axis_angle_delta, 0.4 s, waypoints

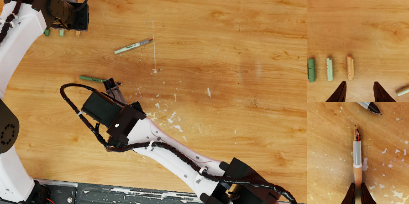R 244 88 14, 23 13 -97, 49 -87 0, 10. L 501 244 76, 36 -1 -93, -1 -100 1, 44. Camera 157 -4 754, 18 2 -98, 9 -100 0

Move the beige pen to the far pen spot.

right position: 1.3 -2.1 8.1; rotation: 0.92 -0.37 -0.13 0.4; gripper: 0.0
left position: -1.1 -3.9 1.2; rotation: 0.04 0.08 -1.00 11.1; gripper: 4.5
